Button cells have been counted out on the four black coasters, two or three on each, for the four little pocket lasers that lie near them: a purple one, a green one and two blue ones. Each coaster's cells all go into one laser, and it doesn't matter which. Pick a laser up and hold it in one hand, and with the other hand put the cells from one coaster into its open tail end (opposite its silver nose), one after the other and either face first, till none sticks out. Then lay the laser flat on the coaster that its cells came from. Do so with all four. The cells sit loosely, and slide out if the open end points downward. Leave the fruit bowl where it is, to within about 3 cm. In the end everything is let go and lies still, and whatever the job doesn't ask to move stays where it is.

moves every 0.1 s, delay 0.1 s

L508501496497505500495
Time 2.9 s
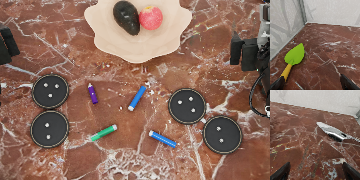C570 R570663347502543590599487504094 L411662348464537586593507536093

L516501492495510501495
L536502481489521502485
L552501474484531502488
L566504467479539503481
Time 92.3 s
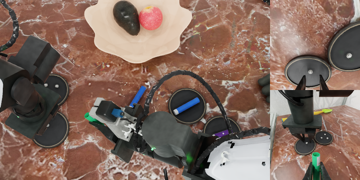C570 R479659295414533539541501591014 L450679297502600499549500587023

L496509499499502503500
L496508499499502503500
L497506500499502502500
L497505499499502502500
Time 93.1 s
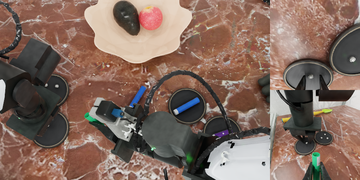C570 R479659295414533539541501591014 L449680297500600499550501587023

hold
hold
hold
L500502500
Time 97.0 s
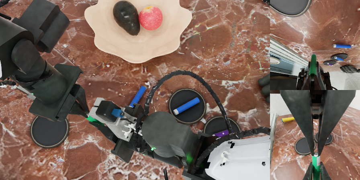C570 R479659295414533539541501591014 L476654294544587478542502591006

hold
hold
hold
L499500501500500500517
L499500500500500500517
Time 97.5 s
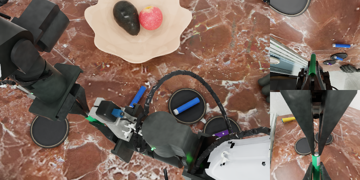C570 R479659295414533539541501591014 L477653294544587478542502591013

L499500500500500500510
hold
hold
hold
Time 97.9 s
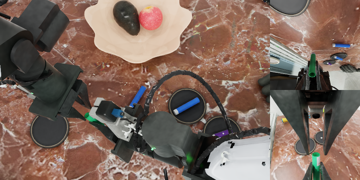C570 R479659295414533539541501591014 L477653295544587478542502591022

L493497502
L486493505
L479489508
L475487508
L482492502498502501500
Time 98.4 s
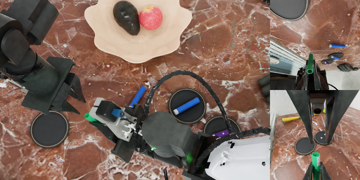C570 R479659295414533539541501591014 L472650299545587481540499592022

L489497496497503501500
L495502493496503501500
L496503494496501501500
L497503496497501501500
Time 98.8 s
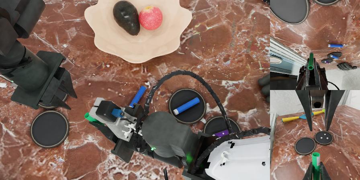C570 R479659295414533539541501591014 L470648298545587480542499591022

L498503497497500501500
L498503498
L498503499
L499503499
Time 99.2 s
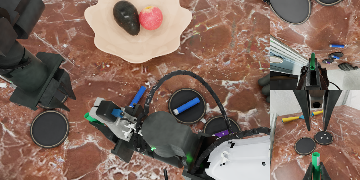C570 R479659295414533539541501591014 L469649298544587479542501591022

hold
hold
hold
L497501509502502504500
L493502519504503507500
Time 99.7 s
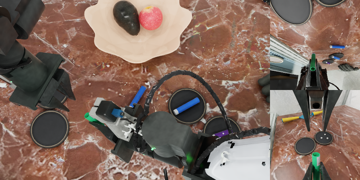C570 R479659295414533539541501591014 L469649298544587478542502591022

R495502500498500495500 L485504543509507516500
R490504500496500490500 L476506560514510524500
R478508500492499479500 L468508572517512530500
R468511498489498470500 L463508574518513534500
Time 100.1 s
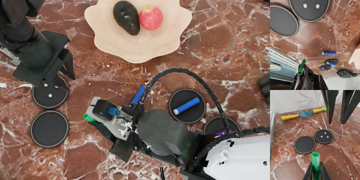C570 R475659296416539537541501591014 L467650315528595484549500587022

R465520495485497461500 L465506558515511530500
R472536493482497452500 L469504544512509525500
R482557491479498444500 L476502523508506518500
R492566487478498440500 L483500512505504512500
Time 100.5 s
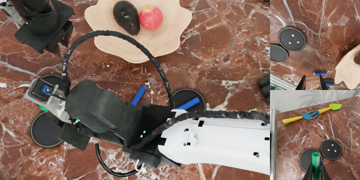C570 R455653299427562528537501593014 L460653331506600495557501582022

R502567485480498443500 L488499506503502508500
R508563485482499448500 L491499504503502505500
R520557486485500458500 L493499504503501504500
R527550487488500466500 L494499504503501504500
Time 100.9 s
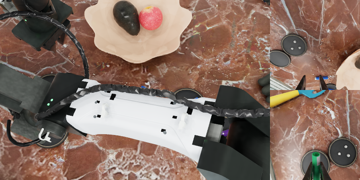C570 R444667299459590514535501594014 L458653331501600496558502581022

R533537487491501474500 L495499504502500503500
R527524490494501482500 L497499503
R521516492496501487500 L499499502
R516513494497501490500 L500499502
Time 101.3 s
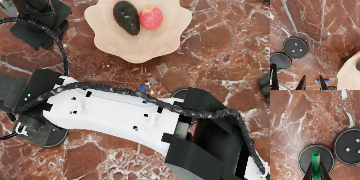C570 R448672297470595510535501594014 L457653332499600497558503581022

R513512495497501491500 L500499502
R512512495498501492500 L501499502
R511512495498500493500 L501499502
R510511495498500494500 L501499502
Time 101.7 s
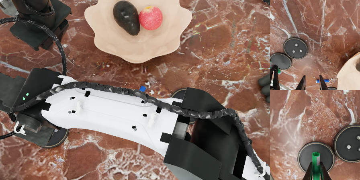C570 R450673296474596508536502593014 L457653332499600497558503581022

R507508496499500496500
R504504498
hold
hold
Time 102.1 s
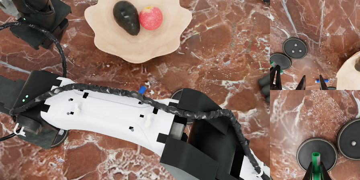C570 R451675296477597507536502593014 L457653332499600498558502581022

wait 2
R499502502500500498500
R497504503499500496500
R495506504499500496500
R497506504
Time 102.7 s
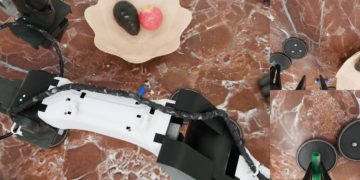C570 R450676296478597507536501593014 L457653332499600498558502581022

R502506502
R501505502
R499505502
R500507502
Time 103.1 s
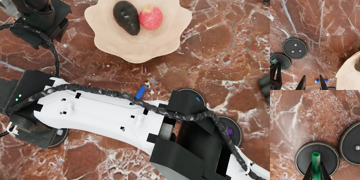C570 R450677296480598506536501593014 L457653332499600498558502581022

R499508503
R500509503
R499507502
R500506502
R499504503500500500517
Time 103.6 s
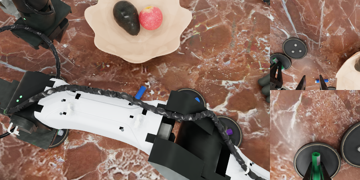C570 R450678296480598506536501593017 L457653332499600498558502581022

R500504503500500500517
R500504502500500500511
R499503502
R500503502
